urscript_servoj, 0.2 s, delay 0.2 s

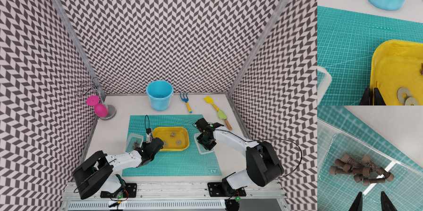R joints 23 88 53 -53 8 74, 243 -226 42, 7 -11 -99, -78 -63 1, 26. L joints -51 81 31 2 -36 -44, 279 117 63, 78 -5 -62, 5 -99 15, 7. Camera -87 66 882, 63 1 -78, -1 -100 -2
servoj([0.3992, 1.5378, 0.9292, -0.9250, 0.1388, 1.2890]) # right
rq_move(182) # right
servoj([-0.8886, 1.4154, 0.5359, 0.0389, -0.6292, -0.7652]) # left
rq_move(236) # left

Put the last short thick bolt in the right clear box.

servoj([0.5018, 1.5623, 1.2731, -1.2446, 0.1677, 1.4496]) # right
rq_move(180) # right
rq_move(249) # left
